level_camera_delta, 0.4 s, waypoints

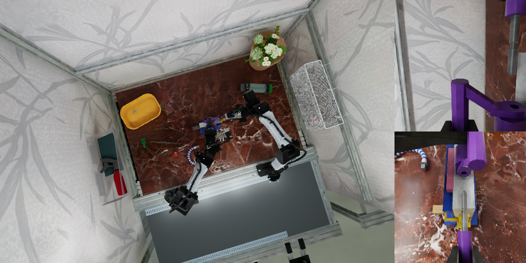R 184 1208 144, -70 69 -19, -26 1 97, 12. L 73 1174 115, 2 23 97, 4 97 -23, 13. Camera 1378, 0 100 5, 100 0 0

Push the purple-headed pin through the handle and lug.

R500500500500500500494 L500490500502499499487
